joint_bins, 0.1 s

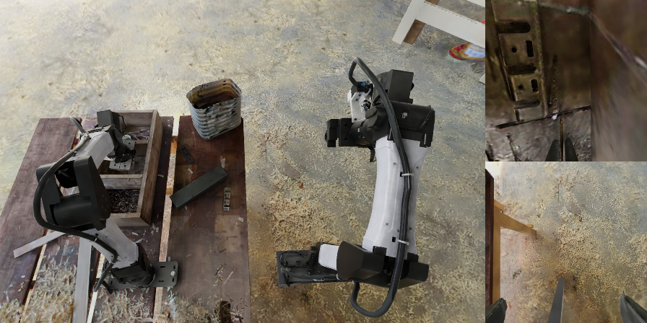R joints -14 78 99 -83 -6 -11, 279 -308 301, 48 0 -88, -2 -100 -1, 92. L joints 12 104 68 -40 -2 -72, 370 346 38, 24 9 -97, 97 -10 23, 3. Camera -90 -29 866, 47 -2 -88, -4 -100 0

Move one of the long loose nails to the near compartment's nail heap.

128 128 128 128 128 128 255 127 133 140 110 126 128 0
